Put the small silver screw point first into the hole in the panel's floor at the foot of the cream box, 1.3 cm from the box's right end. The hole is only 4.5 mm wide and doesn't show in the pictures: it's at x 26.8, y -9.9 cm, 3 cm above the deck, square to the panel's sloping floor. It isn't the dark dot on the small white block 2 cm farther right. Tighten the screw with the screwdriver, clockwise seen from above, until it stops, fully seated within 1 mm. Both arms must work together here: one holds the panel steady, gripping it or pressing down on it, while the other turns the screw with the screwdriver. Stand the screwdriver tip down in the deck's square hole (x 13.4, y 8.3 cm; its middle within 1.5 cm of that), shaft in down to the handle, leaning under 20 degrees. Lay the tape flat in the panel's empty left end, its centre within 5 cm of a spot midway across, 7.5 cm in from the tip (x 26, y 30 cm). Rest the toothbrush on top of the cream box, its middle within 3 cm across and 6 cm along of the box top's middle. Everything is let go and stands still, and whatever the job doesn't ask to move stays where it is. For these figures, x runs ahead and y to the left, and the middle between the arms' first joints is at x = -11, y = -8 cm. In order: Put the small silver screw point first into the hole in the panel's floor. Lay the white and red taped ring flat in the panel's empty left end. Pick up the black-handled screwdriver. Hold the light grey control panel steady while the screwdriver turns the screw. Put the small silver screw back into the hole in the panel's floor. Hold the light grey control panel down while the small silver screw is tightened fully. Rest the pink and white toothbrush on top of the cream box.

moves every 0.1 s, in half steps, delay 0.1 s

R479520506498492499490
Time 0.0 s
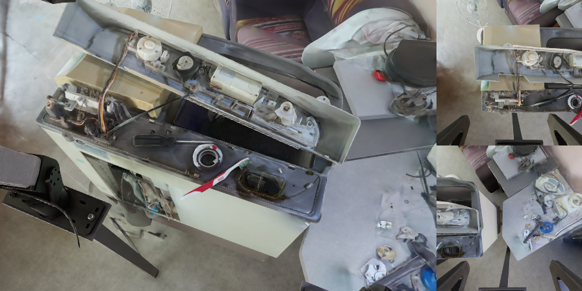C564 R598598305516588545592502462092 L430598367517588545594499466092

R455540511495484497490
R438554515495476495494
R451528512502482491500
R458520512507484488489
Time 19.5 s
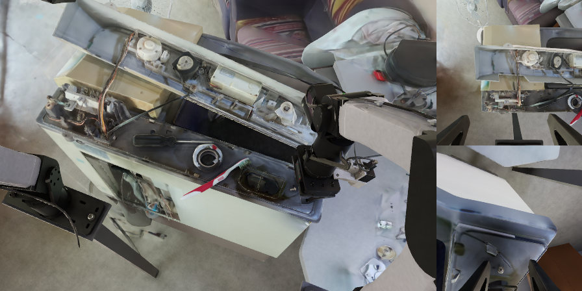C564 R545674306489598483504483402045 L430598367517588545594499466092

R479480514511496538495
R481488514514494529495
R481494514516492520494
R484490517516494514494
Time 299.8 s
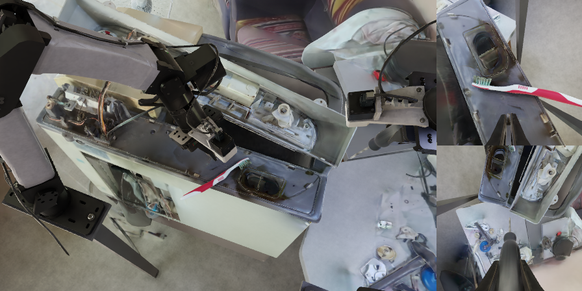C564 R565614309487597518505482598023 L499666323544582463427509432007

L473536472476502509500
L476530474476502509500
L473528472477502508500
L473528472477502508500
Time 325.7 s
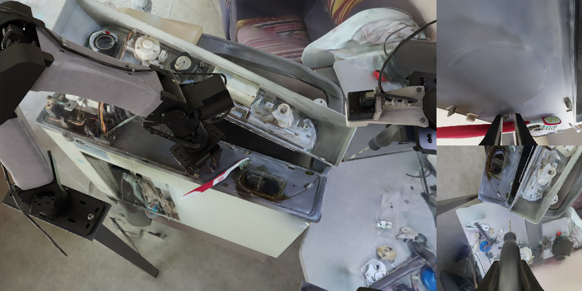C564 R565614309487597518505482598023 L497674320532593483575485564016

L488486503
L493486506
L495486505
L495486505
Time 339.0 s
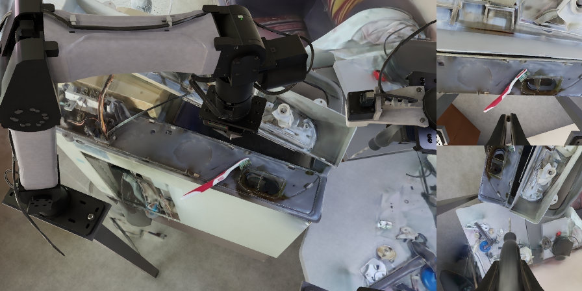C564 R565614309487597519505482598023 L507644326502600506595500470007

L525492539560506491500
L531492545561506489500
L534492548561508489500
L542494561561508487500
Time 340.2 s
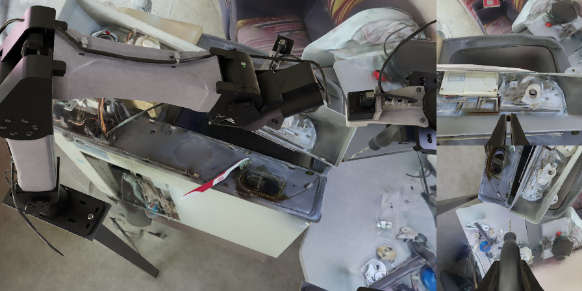C564 R565614309487597519505482598023 L523643346523573565591507460007

L514560544518500503500
L514554535515500502500
L511554530513500503500
L506562529510498506500
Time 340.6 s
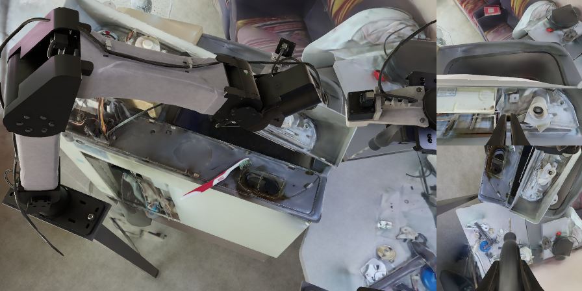C564 R565614309487597519505482598023 L526648351524569568591508459007

L499566527508498508500
L498562523508498508500
L497558519508498506500
L498552515508498506500
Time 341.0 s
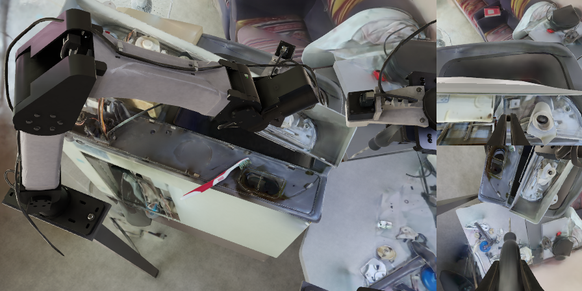C564 R565614309487597519505482598023 L526651354524568569591508459007

L498552515506498507500
L497554518507498509500
L495558518507498509500
L494558516507498509500
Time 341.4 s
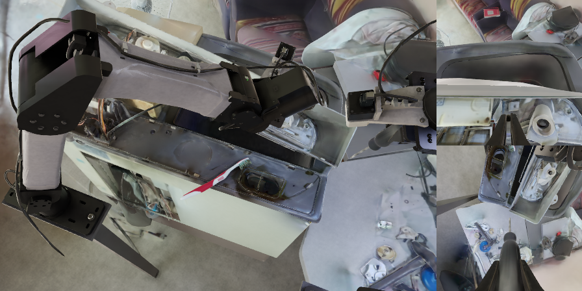C564 R565614309487597519505482598023 L527653355525568569591508459007

L493552512507498509500
L493546510507498509500
L493544510506498507500
L493544510505498509500
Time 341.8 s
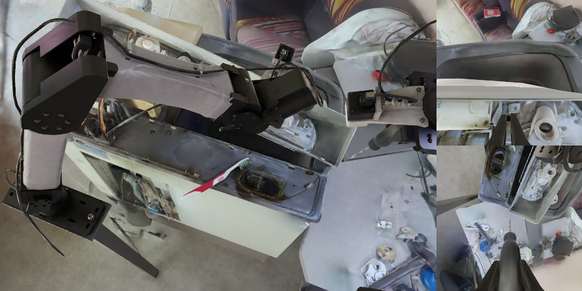C564 R565614309487597519505482598023 L527654355525568569591508459007

L493544510505498509500
L492536508504498507500
L494520508505498505500
L500502506
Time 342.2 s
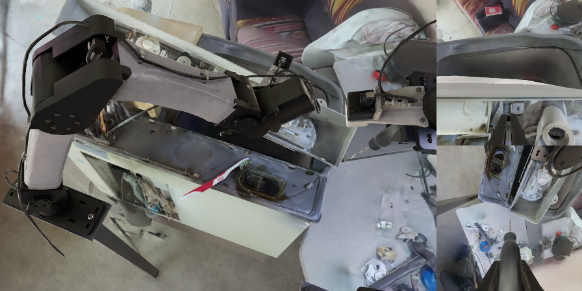C564 R565614309487597519505482598023 L526660356522568570591512460007

L504494505
L502496501
hold
hold
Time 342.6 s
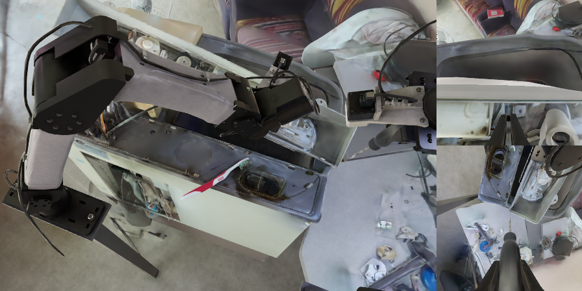C564 R565614309487597519505482598023 L526660357522567571591513460007

hold
L500506500
L499510502499500502500
L499512502
L497514505497498503500
L497514505
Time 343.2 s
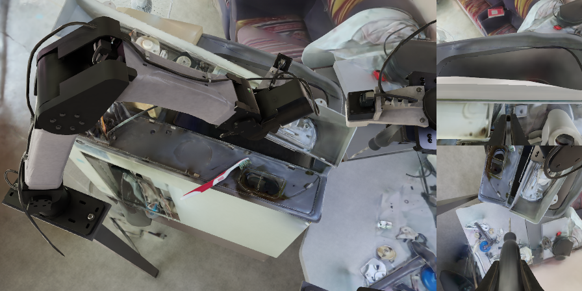C564 R565614309487597519505482598023 L525661357521567571591514461007

L497510505
L501504502
hold
hold
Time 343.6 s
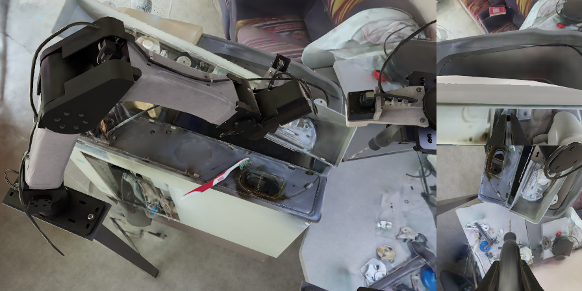C564 R565614309487597519505482598023 L525663358519567571591515461007

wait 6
L502506499496500501500
L502512499493500504500
L502512499495500504500
L502506499
hold
L499498498
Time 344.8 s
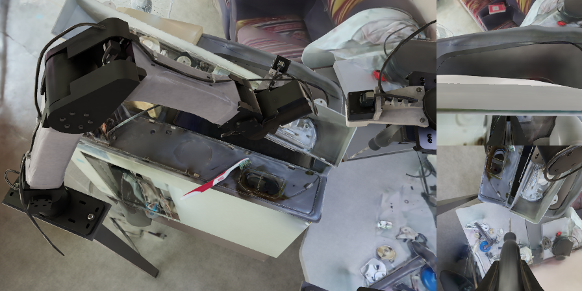C564 R565614309487597519505482598023 L525665358519568570591515461007

L499498498
hold
hold
hold
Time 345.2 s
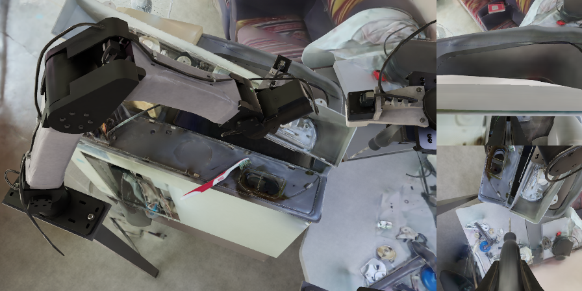C564 R565614309487597519505482598023 L525664358519569570591515461007

hold
hold
hold
hold
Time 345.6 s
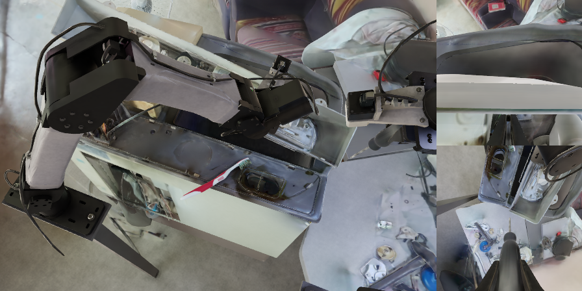C564 R565614309487597519505482598023 L525665358518570570591516461007

hold
hold
L500498500
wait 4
L498504501499500502500
L498508501
L498514501
L496520499499500504500
L496518499
L498514499
L498508499
L498508499
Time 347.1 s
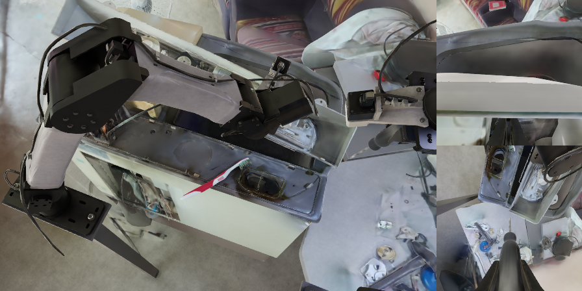C564 R565614309487597519505482598023 L524666358517570569591516461007

L498508499
L498508499
L498508499
L498506499
L498508501
L498506501
L498506501
L498506499
L498506499
L498510499
L498514499499500504500
L498514499
L498514499
L498514499
L498514499
L498514499
L498514499
L498514499
L498514499
L498514499
L498514499
L498514499
L498514499
L498514499
L498514499
L498512499495500505500
L496512501495500505500
L498512501493500506500
L496510499493498504500
L496510499491498505500
L496510499492498502500
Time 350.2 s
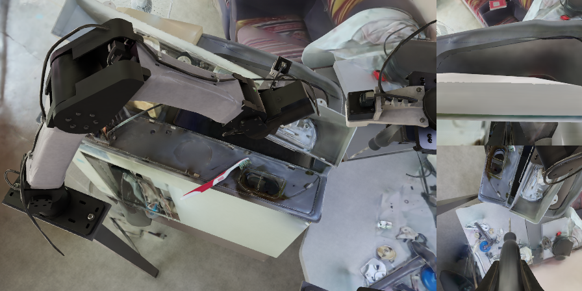C564 R565614309487597519505482598023 L525666358516570569590518461007

L496510499492500502500
L496510499492500502500
L498510499492500502500
L498510499494500502500
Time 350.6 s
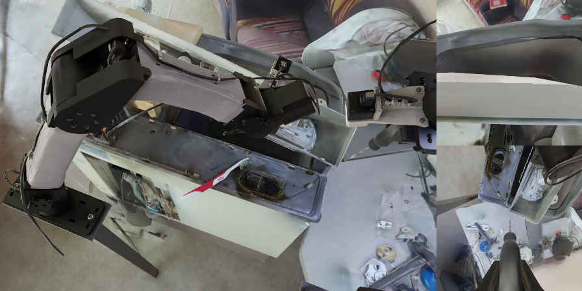C564 R565614309487597519505482598023 L525666358515571568591517462007

L498510499
L498510499
L496510499
L496510499
L496510499
L496508499
L496510499
L496508499
L496508499
L494508500
L492508502
L492508502
L492508500
L492508500
L492508500
L492508502
L492508502
L492508500
L492508500
L492508500
L492508500
L492508500
L492508500
L492508500
L492508500
L490508503
L491508505
L489508505499498502500
L488508508
L490508507
L489508505
L490508507
L490508507
L489508505
L489508505
L490508507
L489508505
L489508505
L489508505
L489508505
L489508505
L489508505
L490508503
L492508500499500502500
L495508497
L496508495499502504500
L498508492
L501508489
L501508489
L501508489
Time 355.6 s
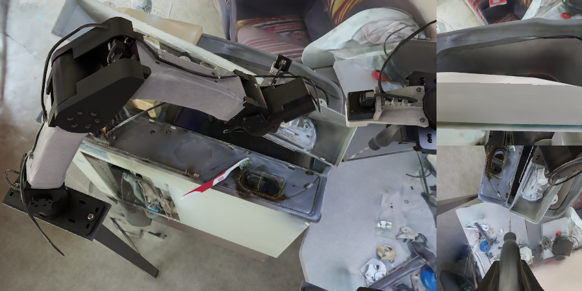C564 R565614309487597519505482598023 L525666358515572568591517462007

L501508487
L501508487
L501508489
L501508489
L501508489
L501508489
L501508489
L501508487
L501508487
L501508487
L501508489
L501504489498504501500
L503502489
L501500489
L501496489
L501496489
L501496489
L501496489
L503496489
L503496489
L502496491
L500496494
L500496494
L500496494
L501496496
L499496496
L499496496
L499496496
L499496496
L499498496
L499496496
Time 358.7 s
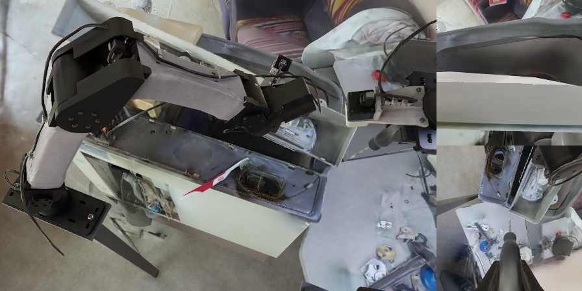C564 R565614309487597519505482598023 L525666358515573567591517462007

L499496496
L499498496
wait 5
L499496498
L502494499502500499500
L502494499
L502492499
L502492499
L502492499
L502492499
L502492499
L502492499
L502492499
L502492499
L502492499
L502492499
L502492501
L502494501
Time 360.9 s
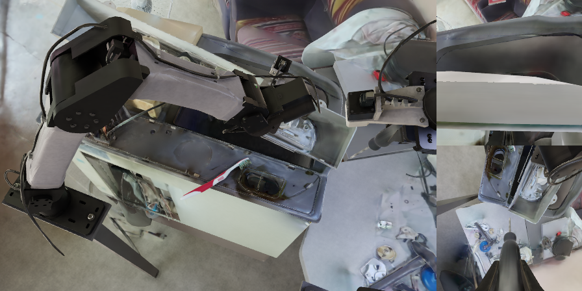C564 R565614309487597519505482598023 L524666357515573567591517461007

L503494503
L503494503
L504496505
L502500508
L500502508
L501504510
L499508513502498499500
L497510513
L499510513
L499510513
L499510513
L497510513
L499510513
L497510513
L497510513
L497510511
L499510511
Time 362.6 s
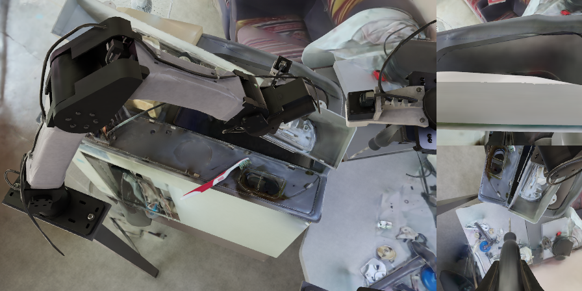C564 R565614309487597519505482598023 L524666357515573566590517460007

L500508506
L500508506
L500508506
L500508506
L500508506
L500508506
L499508504
L499508504
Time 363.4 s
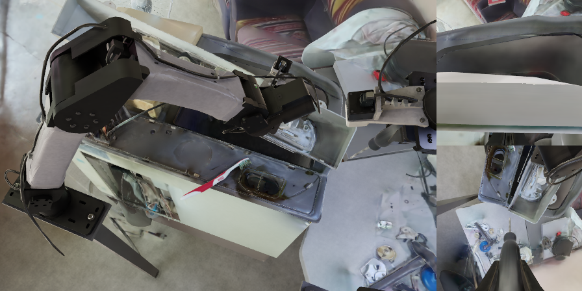C564 R565614309487597519505482598023 L524666357515573567590517461007

L499508504
L499508504
L499508504
L499508504
L499508504
L500508506
L500508508498498501500
L501508510
L503508512500496500500
L504508513
L503508512
L503508512
L503508512
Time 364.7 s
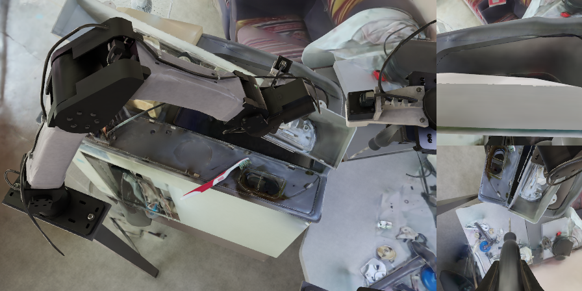C564 R565614309487597519505482598023 L525666358515572568590517461007

L503506512
L503508510
L503506510
L503508510
L503508510
L503506510
L503508510
L501508510
L503506510
L503508510
L500506508
L500508506
L499508502
L498508501496498501500
L498508499
L497508497
L495508495496500501500
L494508493
L494508493
L494508493
L494508493
L494508493
L494508493
L494508493
L494508493
L493508491
L494508493
L494508493
L494508493
L494508493
L493508491
L493508491
L493508490497502503500
L492508488
L492508488
L492508486495502504500
L489508484493502504500
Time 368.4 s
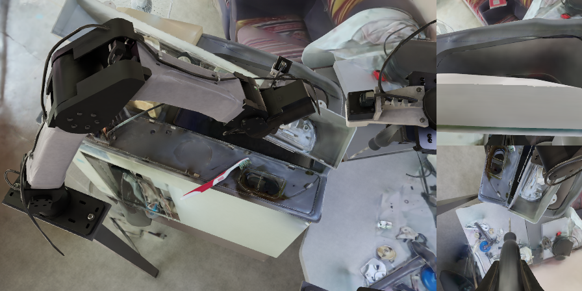C564 R565614309487597519505482598023 L525666358515571569591518461007

L489508484493502504500
L489508484493502504500
L489508484493502504500
L489508484493502504500
L489508484493502504500
L489508484493502504500
L491508484493502504500
L489508484493502504500
L489508484493502504500
L489508484493502504500
L491508484493502504500
L489508484493502504500
L489508484493502504500
L492506486493502504509
L492504486493502504500
L492504488492502502500
L492502488492502502500
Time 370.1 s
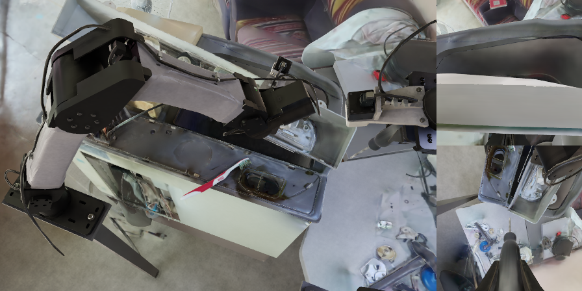C564 R565614309487597519505482598023 L525666358516571569591518462007

L495500489494502502500
L495498489494502502500
L495496491494502500500
L495494491494502500500
L495494491494502500500
L495496491494502500500
L495496491494502500500
L495494491494502500500
L495496491494502500500
L495496491494502500500
L495494491494502500500
L495494491494502500500
L495494491494502500500
L495496491494502500500
L495494491494502500500
L495494491494502500500
L495496491494502500500
L495494491494502500500
L497492490494502500500
L497490490494502500500
L497488490494502500500
L497490488494502500500
L497490490494502500500
L497488490494502500500
L497490490494502500500
L497490488494502500500
L497488490494502500500
L495490491
L495488491
L495488491
L498488492
L498488494
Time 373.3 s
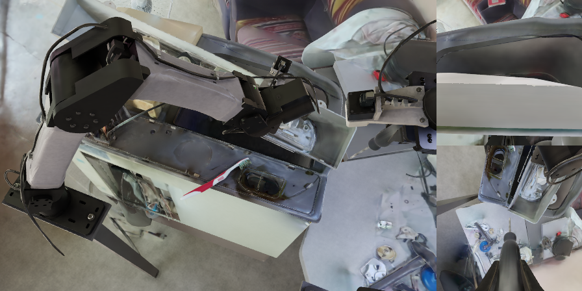C564 R565614309487597519505482598023 L525666358516572567591516461007

L496490495
L498490499
L498490499
L498490499
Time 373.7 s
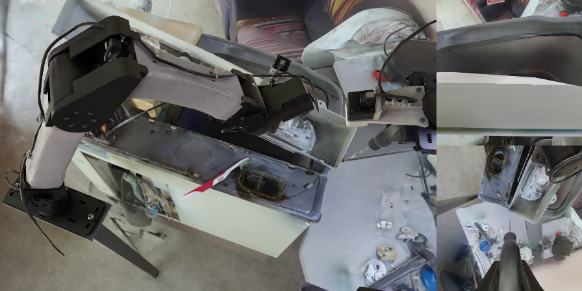C564 R565614309487597519505482598023 L524666358516573566590516460007

L498490501
L498492501
L499492502
L501494502
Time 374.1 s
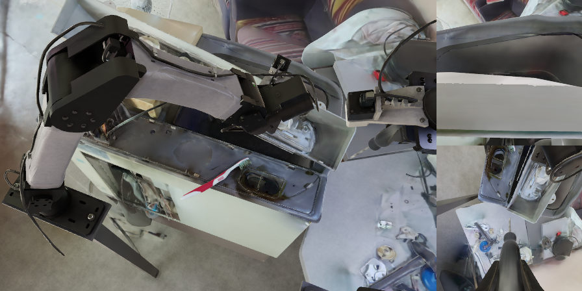C564 R565614309487597519505482598023 L524666357516574565590516460007

hold
L503500503
L504502505
L504502505
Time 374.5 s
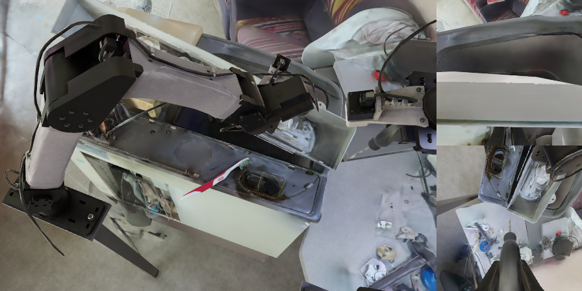C564 R565614309487597519505482598023 L523665357516574566590517460007

L503502503
L503502503
L505502503
L505504503
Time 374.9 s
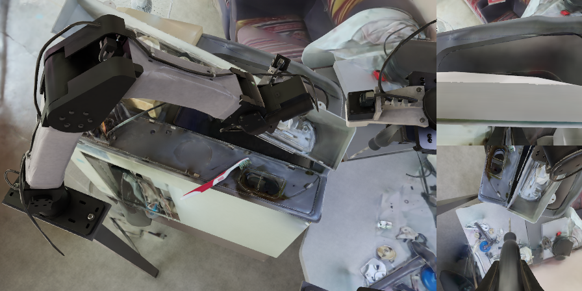C564 R565614309487597519505482598023 L523665357515573566590517460007

L504500501503500495507
L506498500505500495500
L506494498507502494500
L507490496507502494500
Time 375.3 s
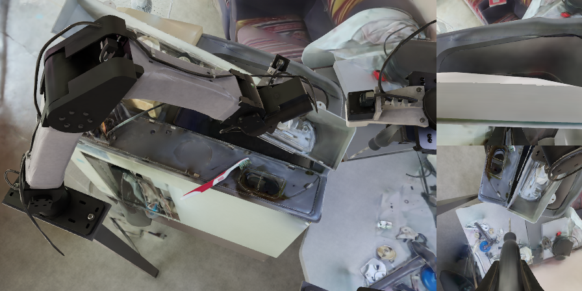C564 R565614309487597519505482598023 L523665357516572568591517461007

L507488496506502492500
L505484496506502492500
L503482497506504492500
L503478497506504492500
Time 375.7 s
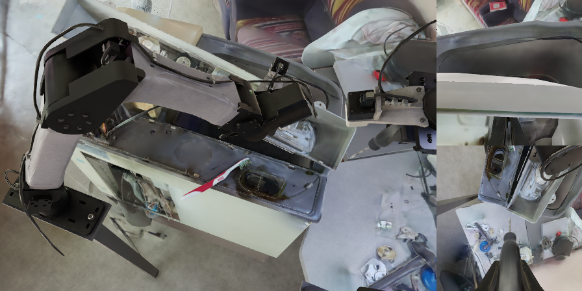C564 R565614309487597519505482598023 L524665357517569570591516461007

L506480498505504495500
L506480500503504495500
L508482500
L506482500
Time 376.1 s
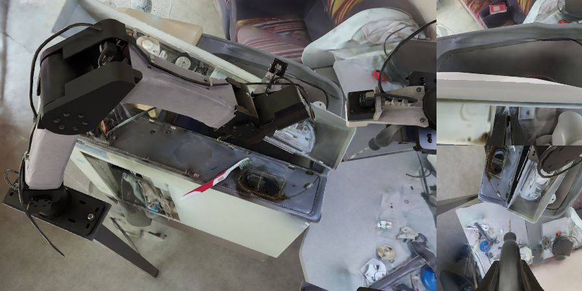C564 R565614309487597519505482598023 L523665356518568571591516462007

L506482500
L506482500
L508482500
L509484502
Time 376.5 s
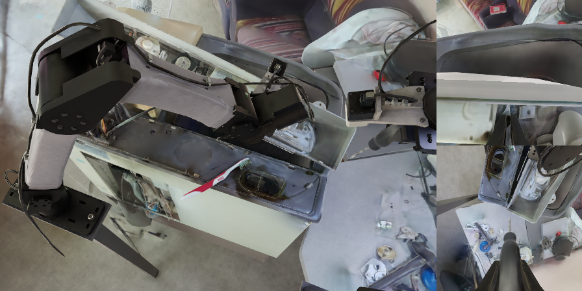C564 R565614309487597519505482598023 L523664356519568571591516461007

L508490500
L506496500
hold
hold
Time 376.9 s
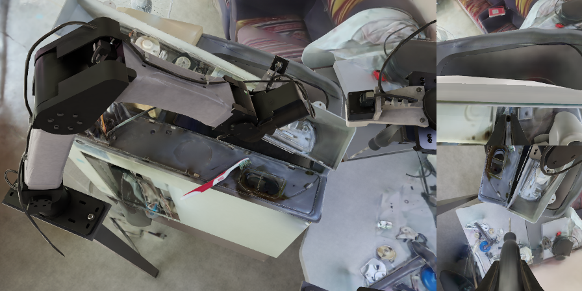C564 R565614309487597519505482598023 L524663357520567572591515461007

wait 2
L504502501498500501500
L506506500
L507506502496498501500
L509508504495498504500
L510512506493498504500
L504522505491498507500
L495534504491496511500
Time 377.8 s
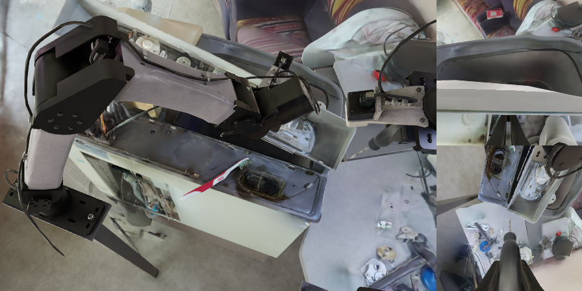C564 R565614309487597519505482598023 L527660357523566571591512460007

L493542504491496513500
L493542504491496513500
L490546503493496512500
L486546502493496512500
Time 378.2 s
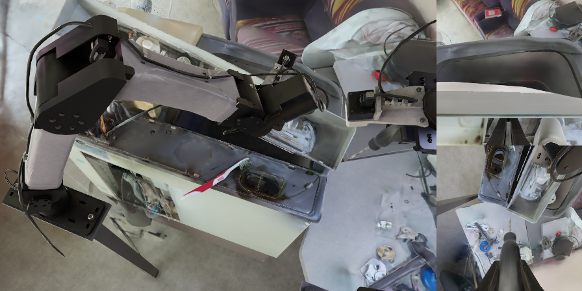C564 R565614309487597519505482598023 L528659357523567570590512459007

L487544504493496512500
L487544504493496512500
L487542504493496512500
L487536504494496510500
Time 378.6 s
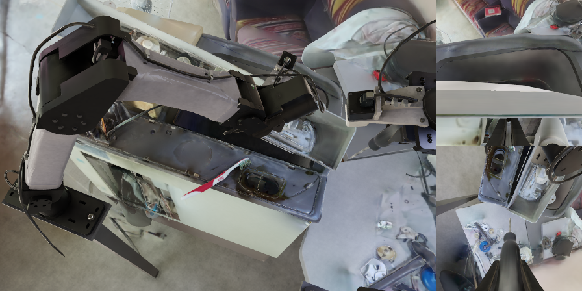C564 R565614309487597519505482598023 L528661356522569569590513459007

L489522505497496505500
L495506505
L499498504
hold
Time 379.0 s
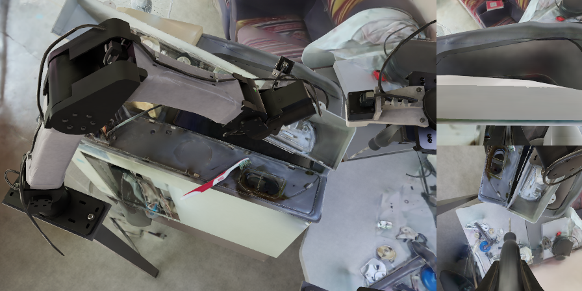C564 R565614309487597519505482598023 L526665357518571568590516460007

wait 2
L501498504
L499498504
L498498507
L498498507500498500500
L498498507
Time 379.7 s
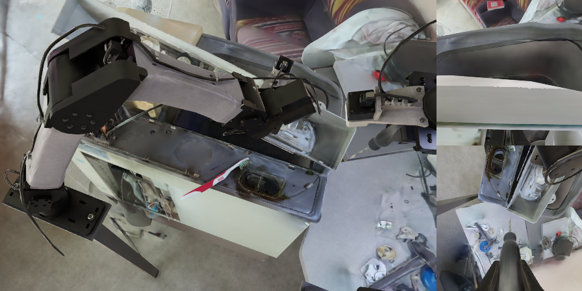C564 R565614309487597519505482598023 L526665357518571568591515460007

L501498502
L500502500
hold
hold
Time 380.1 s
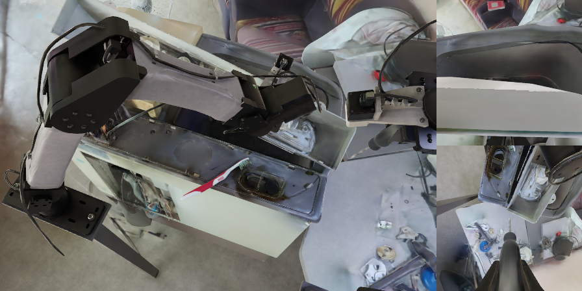C564 R565614309487597519505482598023 L526664358518571569591515461007

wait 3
L500502500
L498504501
L498506501
L498508501501500502500
L498510501
L498512501
L498510501501500502500
L500508500
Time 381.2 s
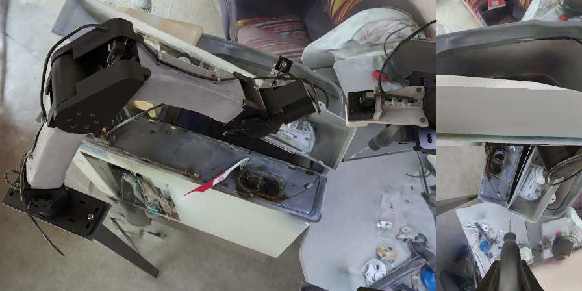C564 R565614309487597519505482598023 L525666358517571568591516461007

L500508500
L498508501
L498508501
L498508501
L498508501
L498508501
L498508499
L498508499
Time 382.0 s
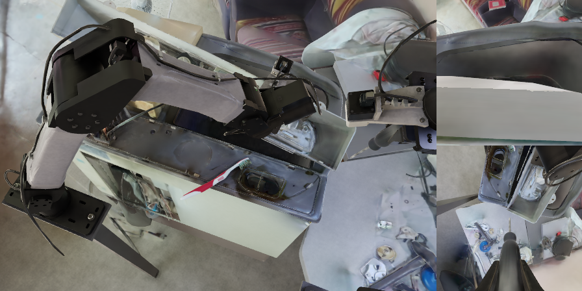C564 R565614309487597519505482598023 L526666358517570569591516461007

L497508497
L495508497
L495506497
L493506498
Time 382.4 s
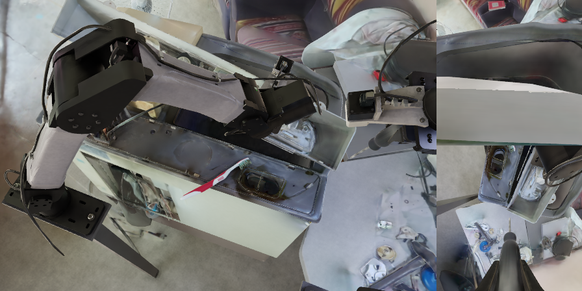C564 R565614309487597519505482598023 L526666358517570569591516461007

L493506498
L495498495
L495488495498502501500
L494482493499502498500
L493476490501502498500
L490474486503504495500
L488472480505506495500
L488472480505506495500
L496472485503506495500
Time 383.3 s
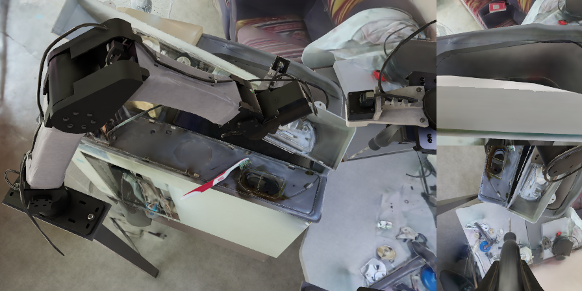C564 R565614309487597519505482598023 L525666358518569570591514462007

L501472487503504497500
L500470492
L500470492
L500470492
L500470494
